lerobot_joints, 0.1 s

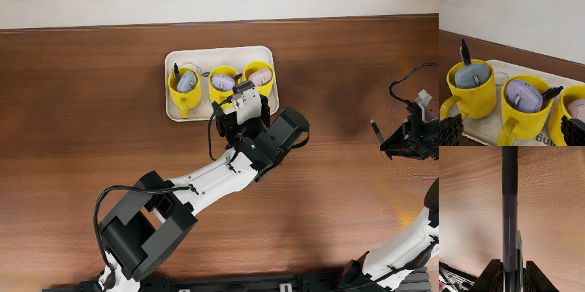R joints -36 116 92 -86 -27 -24, 296 -366 125, 0 54 -84, -28 -81 -52, 13. L joints -51 115 75 -7 -65 -43, 409 -6 176, 89 35 -30, 36 -93 0, 69. Camera 24 31 907, 35 -1 -94, -3 -100 -1
{"right_j1.pos": -35.9, "right_j2.pos": 116.5, "right_j3.pos": 92.1, "right_j4.pos": -85.6, "right_j5.pos": -26.8, "right_j6.pos": -24.2, "right_grip.pos": 15, "left_j1.pos": -51.2, "left_j2.pos": 114.9, "left_j3.pos": 75.2, "left_j4.pos": -6.7, "left_j5.pos": -64.6, "left_j6.pos": -42.9, "left_grip.pos": 79}

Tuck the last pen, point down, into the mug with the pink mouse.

{"right_j1.pos": -32.4, "right_j2.pos": 116.8, "right_j3.pos": 95.4, "right_j4.pos": -88.2, "right_j5.pos": -32.5, "right_j6.pos": -13.7, "right_grip.pos": 0, "left_j1.pos": -49.7, "left_j2.pos": 107.1, "left_j3.pos": 68.5, "left_j4.pos": -6.9, "left_j5.pos": -61.3, "left_j6.pos": -40.7, "left_grip.pos": 78}
